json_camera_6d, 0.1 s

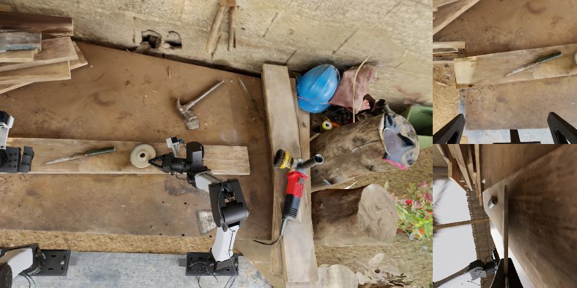R -258 71 1118, -99 -10 8, 3 42 91, 3. L -558 23 763, -23 -12 96, 96 14 25, 95. Camera 1147, 28 -37 -89
{"right": {"position": [-0.258, 0.071, 1.118], "rotation": [0.123, -0.904, 0.409, 0.030, 0.415, 0.909], "gripper": 0.003}, "left": {"position": [-0.558, 0.023, 0.763], "rotation": [0.166, -0.982, -0.086, 0.958, 0.140, 0.251], "gripper": 0.095}}

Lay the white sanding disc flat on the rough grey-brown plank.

{"right": {"position": [-0.261, 0.081, 1.129], "rotation": [0.123, -0.893, 0.433, 0.044, 0.441, 0.896], "gripper": 0.000}, "left": {"position": [-0.558, 0.023, 0.763], "rotation": [0.165, -0.982, -0.086, 0.958, 0.139, 0.251], "gripper": 0.095}}
